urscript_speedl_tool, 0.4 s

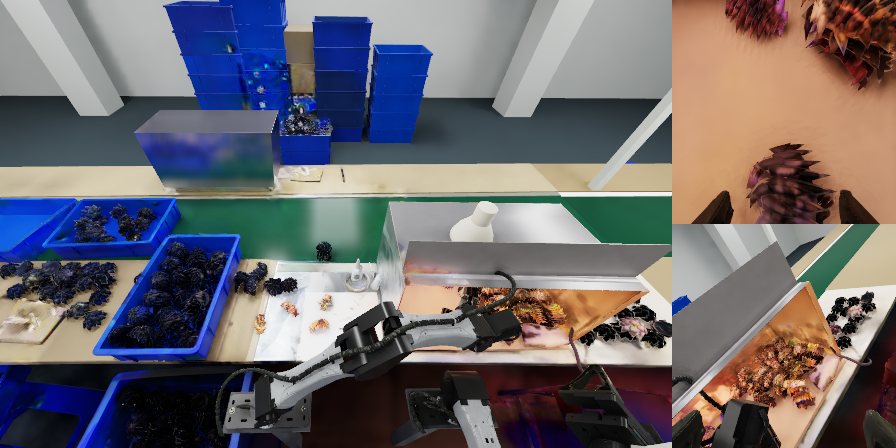R 411 436 82, 67 17 72, 60 45 -66, 93. L 363 748 342, 19 79 59, 93 4 -36, 64. Camera 805, 1 71 71, 100 -1 0

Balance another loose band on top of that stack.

speedl(in_tool([0.000, 0.000, 0.000, 0.00, 0.00, 0.00]), a=5) # right
rq_move(0) # right
speedl(in_tool([-0.004, -0.052, -0.124, 0.03, 0.03, -0.03]), a=5) # left
rq_move(76) # left
